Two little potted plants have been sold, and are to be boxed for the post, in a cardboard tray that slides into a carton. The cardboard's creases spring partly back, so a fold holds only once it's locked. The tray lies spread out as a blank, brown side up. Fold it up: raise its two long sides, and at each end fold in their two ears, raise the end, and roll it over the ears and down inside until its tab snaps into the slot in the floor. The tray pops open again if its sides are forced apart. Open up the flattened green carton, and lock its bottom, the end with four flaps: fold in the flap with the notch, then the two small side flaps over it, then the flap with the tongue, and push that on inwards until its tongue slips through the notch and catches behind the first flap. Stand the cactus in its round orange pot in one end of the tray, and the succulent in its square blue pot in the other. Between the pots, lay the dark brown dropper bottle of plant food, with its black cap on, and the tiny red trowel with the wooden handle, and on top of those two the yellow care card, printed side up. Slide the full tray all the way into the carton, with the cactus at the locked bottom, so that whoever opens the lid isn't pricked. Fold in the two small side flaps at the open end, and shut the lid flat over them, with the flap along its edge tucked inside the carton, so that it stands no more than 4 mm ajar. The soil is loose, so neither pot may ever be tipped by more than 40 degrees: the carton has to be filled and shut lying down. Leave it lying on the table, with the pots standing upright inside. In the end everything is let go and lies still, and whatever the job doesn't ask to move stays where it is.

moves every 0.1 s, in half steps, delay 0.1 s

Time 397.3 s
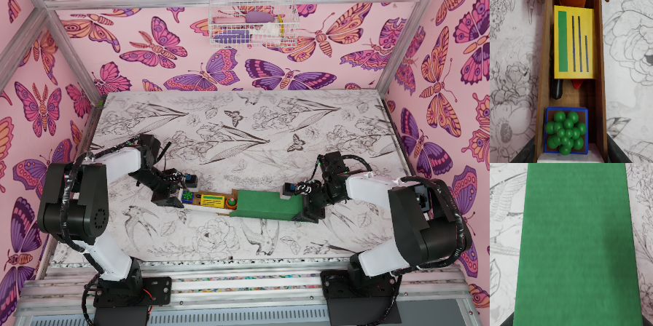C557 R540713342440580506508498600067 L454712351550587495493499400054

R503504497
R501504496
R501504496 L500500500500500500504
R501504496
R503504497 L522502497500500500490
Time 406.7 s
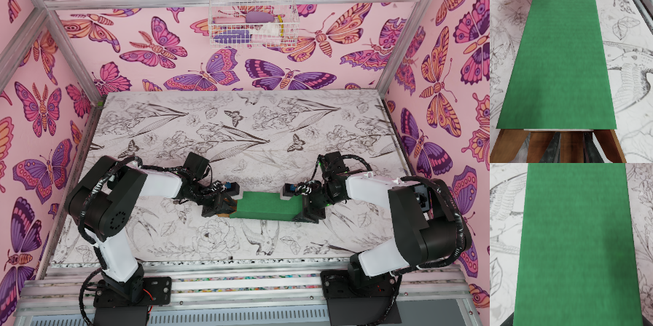C557 R540713342440580505506498600067 L495715344576564492493495400021

R502504501 L529494521510496501500
R502504501 L531494520510496501500
R504504501 L531492522510496501500
R504504501 L524492521510496501500
R502504501 L517492523511496500500
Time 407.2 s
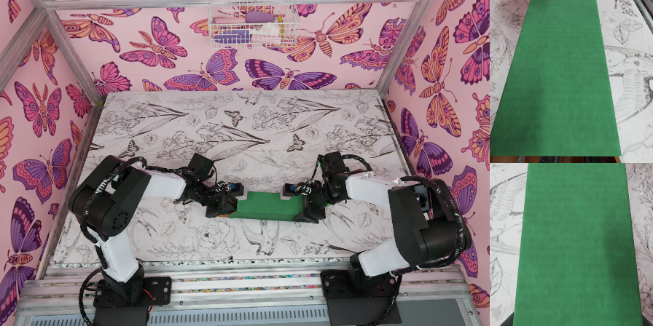C557 R540713342440580505506498600067 L497716344576565492494495400021

R502504501 L513492522511496500500
R502504501 L513492522511496500500
R504504501 L513492522511496500500
R504504501 L513492522511498500500
R502504501 L514492520509498499500
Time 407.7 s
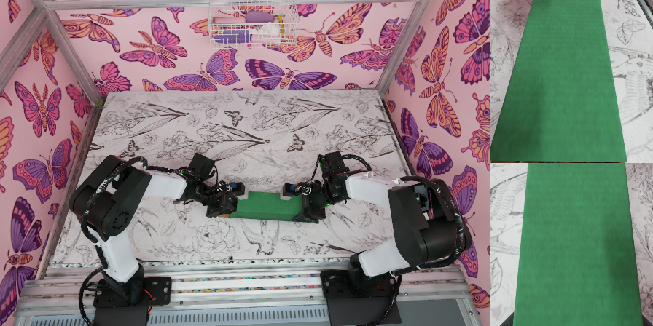C557 R540713342440580505506498600067 L498716344576565493495495400021

R502504501 L514490515507498498500
R502504501 L512490513508500496500
R504504501 L509490510506500496500
R504504501 L510490508506502496500
R504504501 L509490505504502495500
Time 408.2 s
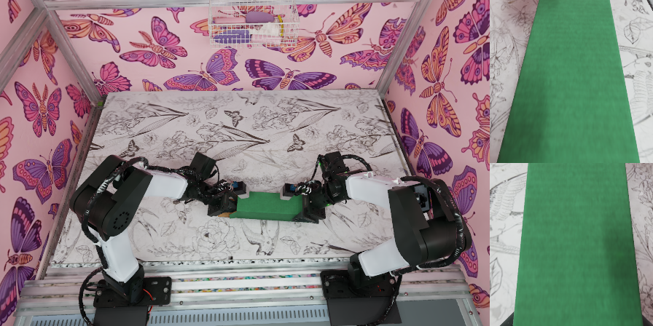C557 R540713342440580505506498600067 L498716346575566495496497400021

R502504501 L509490505504502495500
R502504501 L509490505504502495500
R502504501 L509490505504502495500
R502504501 L509490505
R502504501 L507490505
R502504501 L507490505
R502504501 L507492505
R502504501 L507492505
R502504501 L505492504
L506492502
L504494501
L504494501
L504494501
L504494501
L504494501
L504494501
L504494501
L504494499
R500504500 L504494501
L504494499
L478492501
L457490502
L455490501
L441492492
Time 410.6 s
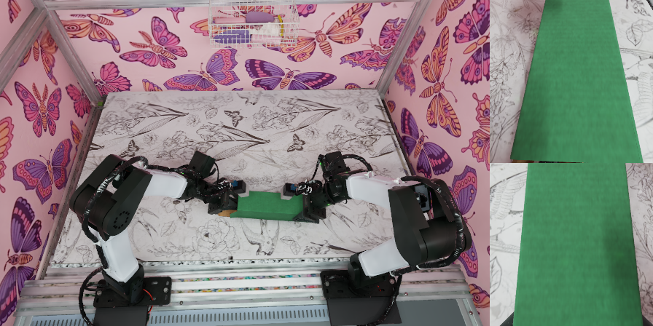C557 R541713342440580505507499600067 L499715347576565496495500400021

R500504500 L433504480491500507500
L426512469485500512500
L430520464483498513500
R500504500 L433518461480498520500
L437514456479498529500
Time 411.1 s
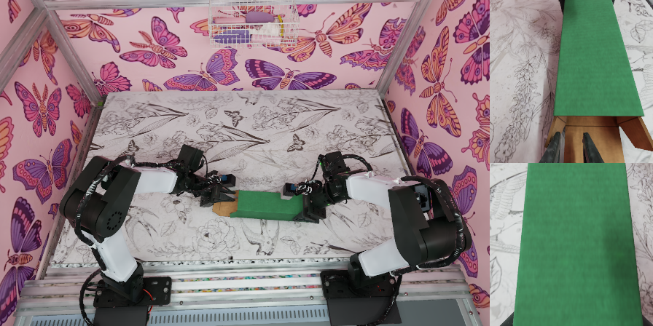C557 R541713342440580505507499600067 L493710352579561501494509401021

L439510457478496537500
L436508460481494542500
R500504500 L436522458478494537500
L438534453476494532500
L443542450474494527500
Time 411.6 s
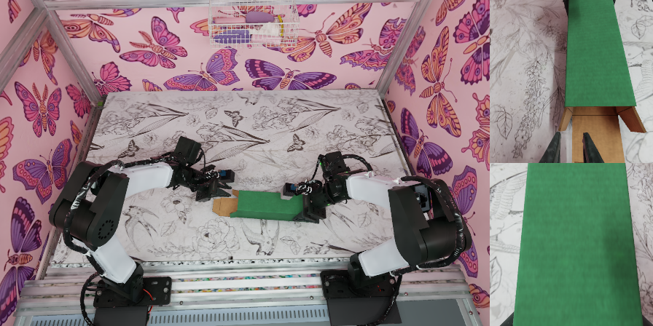C557 R541713342440580505507499600067 L490705354575566503494512401021

L449540452474494525500
L452536455477494524500
L453534458477494522500
R500504500 L460530458479496518500
R500504500 L465526460480496514500
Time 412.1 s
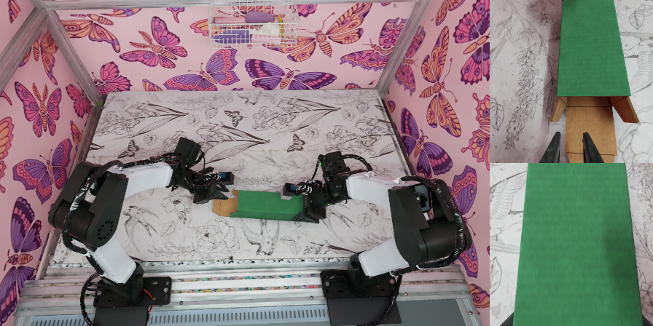C557 R541713342440580505507499600067 L488707352571571502494509401021

L475524463481498510500
L485516471487500508500
L493508483490500503500
L497502490
R500504500 L499500496
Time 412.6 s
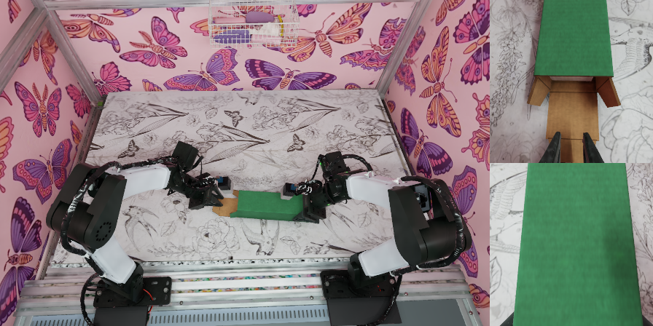C557 R541713342440580505507499600067 L484710348566575497495501400021

R500504500
hold
hold
L506500500501500503518
L512504502500502506518
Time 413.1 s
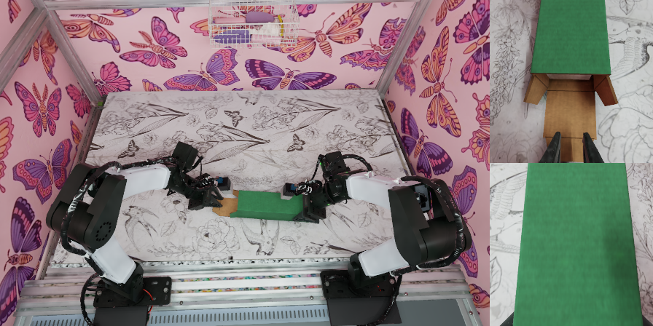C557 R541713342440580505507499600067 L483710347566575497495500400025

L515506501501502509527
L518506504502500511518
R500504500 L520508509502500513528
L521508514502498513519
L521510514502498513527
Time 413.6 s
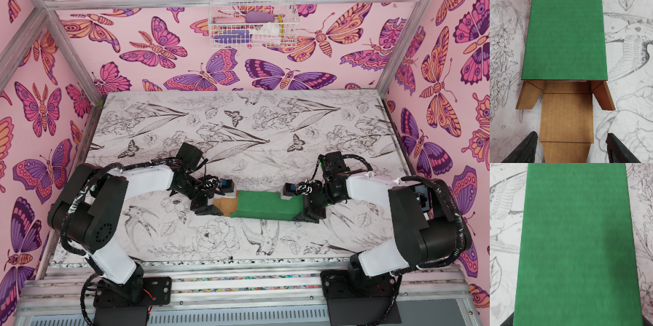C557 R541713342440580505507499600067 L485711346563578496494500400064

L517514510499498515518
L513514507500498513510
L509512510499498510500
R500504500 L506510508500498506500
L507508509
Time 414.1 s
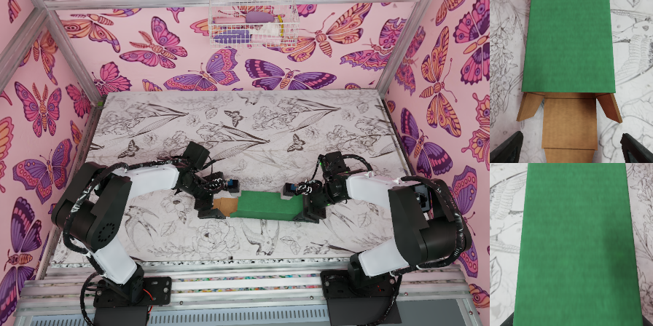C557 R541713342440580505507499600067 L487711347558581497494501400091

L508508507
L508506507
L508506507
L506502506
L502500505
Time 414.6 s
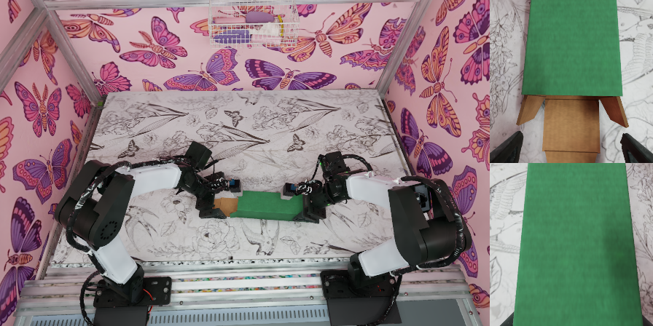C557 R541713342440580505507499600067 L487712347557582497495500400091

hold
R500504500
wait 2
L505502498
L510502497
R500504500 L514502496
L516502497
L517500500
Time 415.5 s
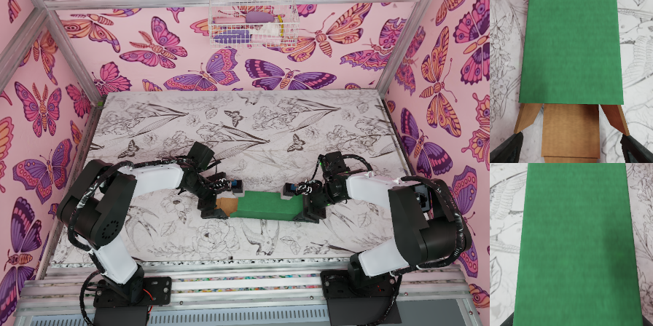C557 R541713342440580505507499600067 L489713347557582496494500400091

L519498500
L514498503
R500504500 L508498503
hold
hold
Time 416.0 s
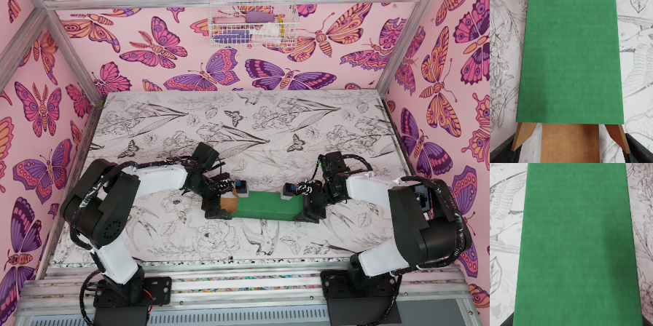C557 R541713342440580505507499600067 L491713347557582496494500400091

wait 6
R500504500
R500504500
hold
L500500500500502500482
L500500500500502500482
L500500500500502500472
R500504500 L499502497498502499481
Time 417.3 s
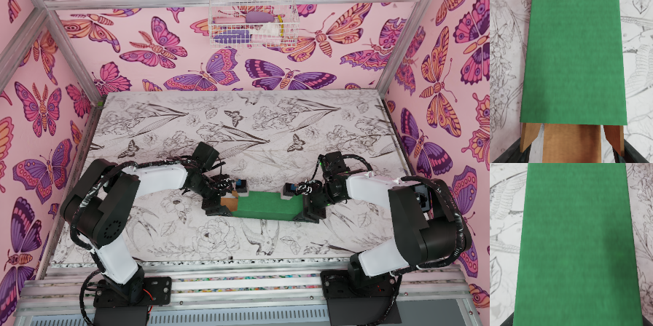C557 R541713342440580505507499600067 L492713347557582497495500400070

L499502497498502499472
R500504500 L499500497498502499481
L501500498498502499490
hold
L506498500501500498495
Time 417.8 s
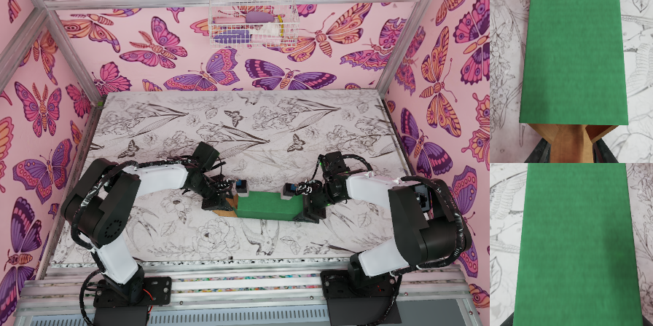C557 R541713342440580505507499600067 L492713347556583497494500400038

L511498498501500498495
L516500497498500499493
L520500497500500500495
L520498499
L514498496
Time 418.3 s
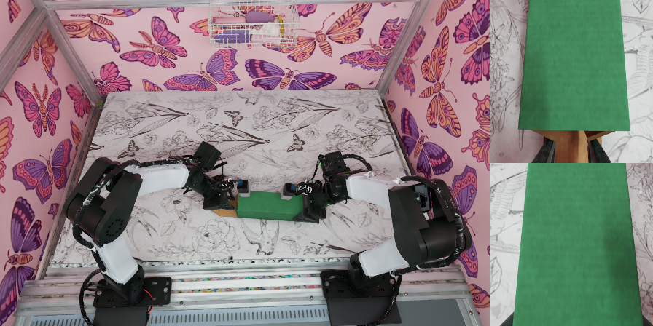C557 R541713342440580505507499600067 L492713347556583496494499400029

L511498498
L511498500
L511498500
L511496500
L511496500
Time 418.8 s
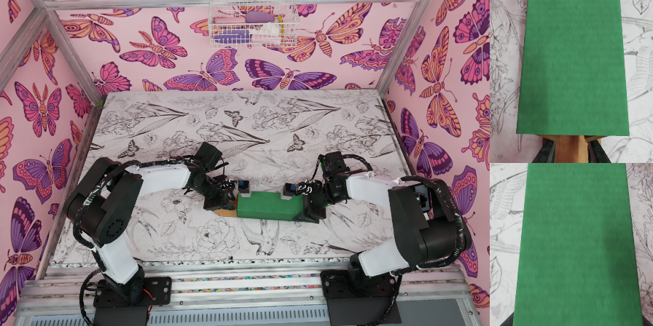C557 R541713342440580505507499600067 L493713347555583496494499400029

L508496501
L506496502
L504498501
L504498501
L504498501
L504498501
L504498501
L504498501
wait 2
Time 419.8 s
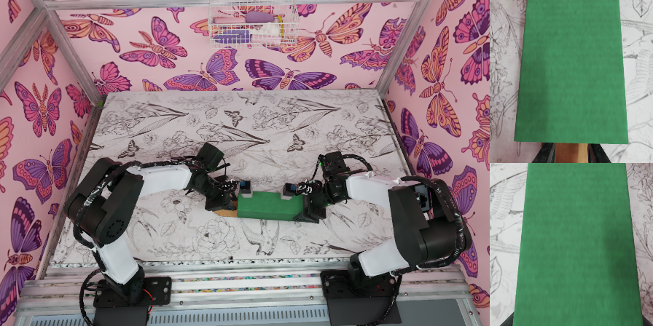C557 R541713342440580505507499600067 L494713347555583496494499400029

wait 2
L484494503
L467492503
L451490506
R500504500 L440488502
L431490497497500490500
L429494485493502478500
L443502475491504484500
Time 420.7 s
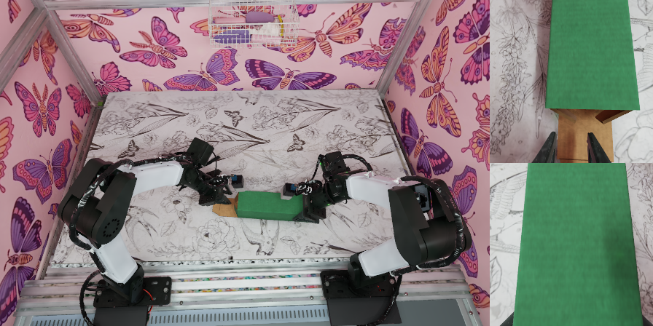C557 R541713342440580505507499600067 L490711351560580499495503400029

L452502474492504480513
L461496478495506479513
L459496477493504478507
L464498481493502485500
L470500477492504487527
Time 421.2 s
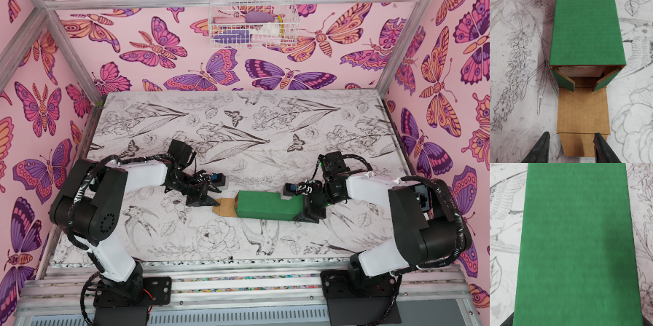C557 R541713342440580505507499600067 L482710351571570498495503400041

L471504473491504488527
L465508473490502488515
R500504500 L463512472487500489500
L466512471485502488500
L471514468484502490500
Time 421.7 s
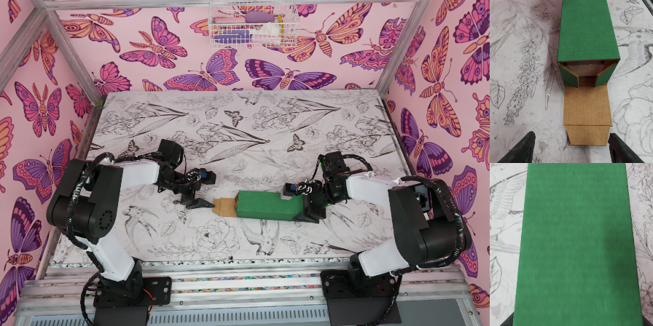C557 R541713342440580505507499600067 L479708353578562499493506400068

L478516467484502497500
L483514464484500498500
L483514464482500502500
L483516464482498502500
L482516466483498505500
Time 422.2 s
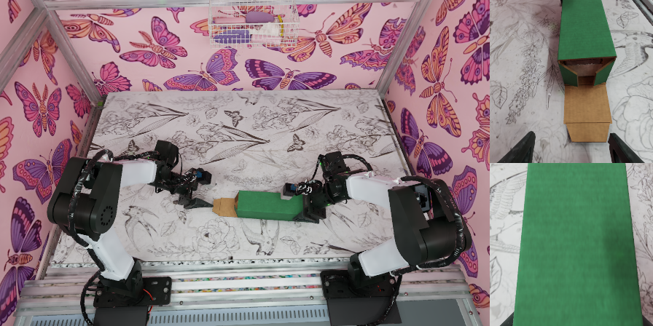C557 R541713342440580505507499600067 L478708353581559498492507401068

R500504500 L485514471484498503500
L490508481489500502500
L493504489493500502500
L498502493
hold
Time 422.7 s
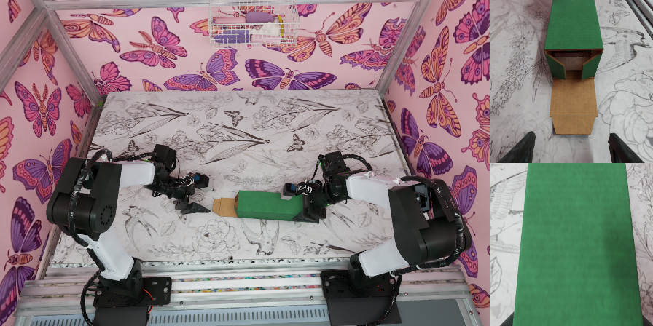C557 R541713342440580505507499600067 L475710349580559494493500400068

hold
hold
hold
L506512502501500496500
L510524501501498492500
L512528502500498489500
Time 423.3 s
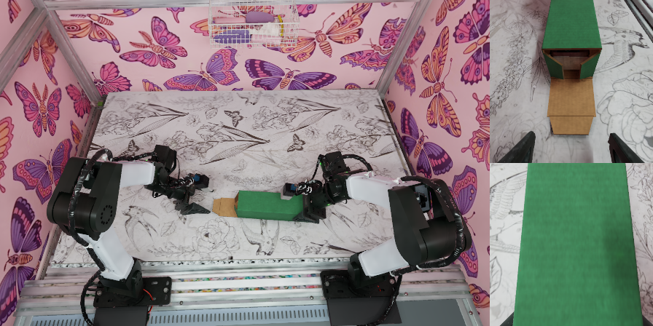C557 R541713342440580505507499600067 L476711348580559493493499400068

L511518504501498490500
L512508513505498491500
L513506511505498491500
L512512508503498491500
L511514506501498490500
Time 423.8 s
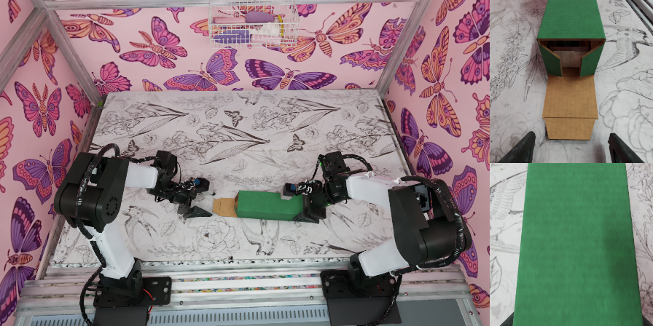C557 R541713342440580505507499600067 L477715348583555494493498400068

L511514506503500491500
L510508508505500491500
L507504509505500493500
L506500506
L504500506
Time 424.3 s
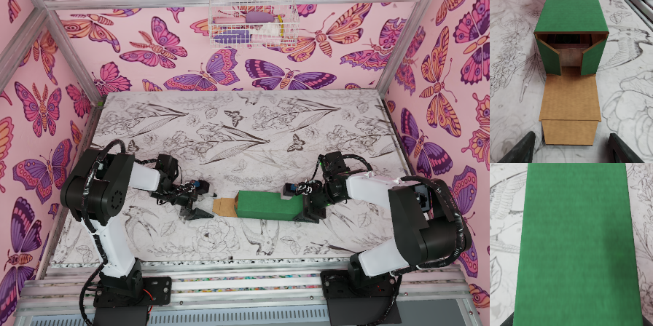C557 R541713342440580505507499600067 L478718348585552493493498400068

L504500506
L502500505
L503500503
hold
hold
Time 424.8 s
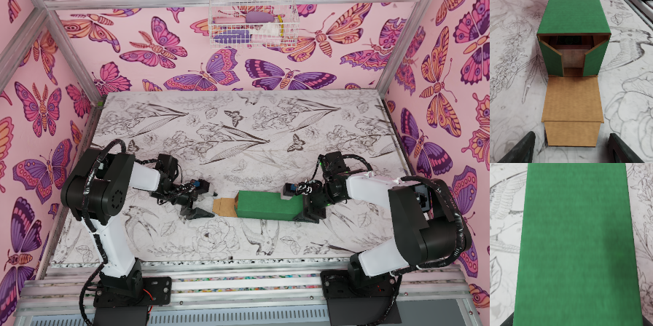C557 R541713342440580505507499600067 L478718348586551494494499400068

hold
hold
hold
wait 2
L501500498500500500492
L499500497500500500492
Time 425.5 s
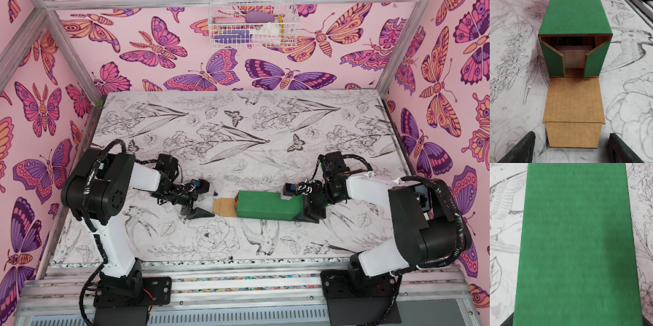C557 R541713342440580505507499600067 L478718349586551494494499400067

L499500497500500500476
L500500500502500501480
L499500502502500501490
L499500502502500501494
L499500502502500501494
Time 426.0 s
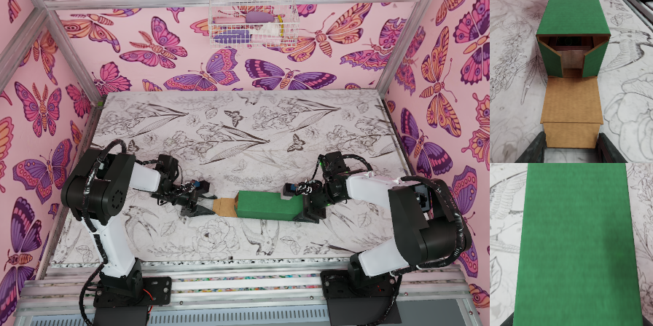C557 R541713342440580505507498600067 L478718348586551494494499400049

L499500502502500501494
L499500502502500501504
hold
L502498501502500518500
L502496501503498533500
L504494501504498548500
L503494503504498554500
L505494504503498556500
L505494504503498556500
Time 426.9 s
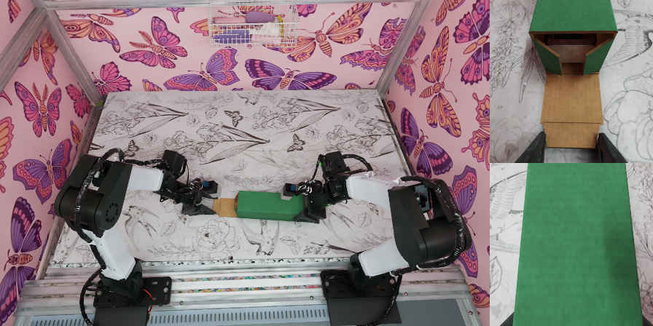C557 R541713342440580505506498600067 L479717348574567496494500400048

L505494504503498556500
L505496504503498556500
L506496502503498556500
L504496501504496554500
L504498501504496554500
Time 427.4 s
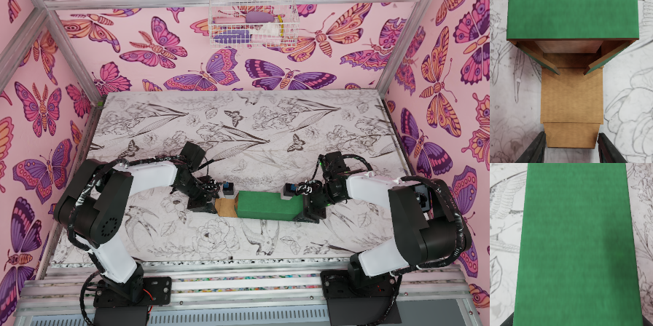C557 R541713342440580505506499600067 L479716348545589497494500400048

L506498502504496554500
L506498502504496554500
L506498502504496554500
L504498501502496537500
L501500503501496520500
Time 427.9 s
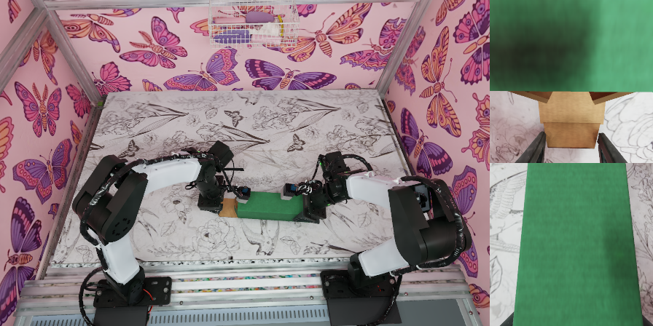C557 R541713342440580505506498600067 L480715348512599500494501400048

L501500503500498506500
L502500505
L502500505
L502500505
L502500505
L502500505
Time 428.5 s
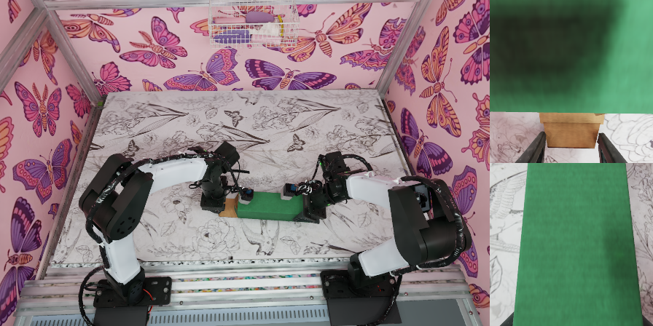C557 R541713342440580505506498600067 L481715348507600500494501400048

L502500505
L502500505
L502500505
L503500503
L503500503
L503500503503498499517
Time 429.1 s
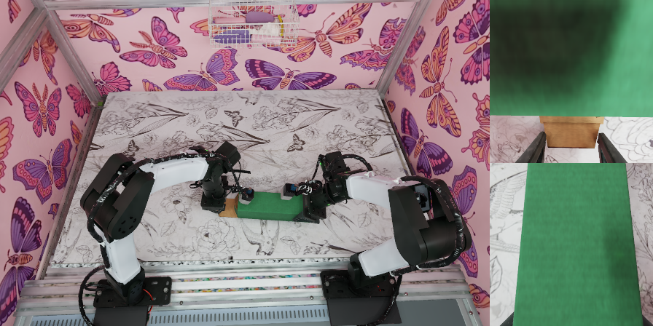C557 R541713342440580505506498600067 L481715348506600500494500400048

L503500503503498499517
L501498503500500500511
L497496497
L496496494
L494496494
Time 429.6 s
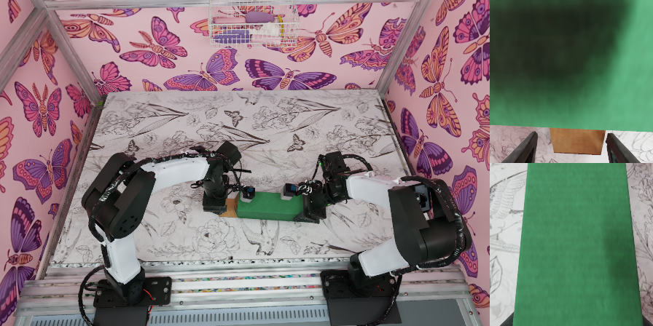C557 R541713342440580505506498600067 L482716349507600502496502400064

L480490495
L467484497
L456480499
L449474501
L459478496496488494500
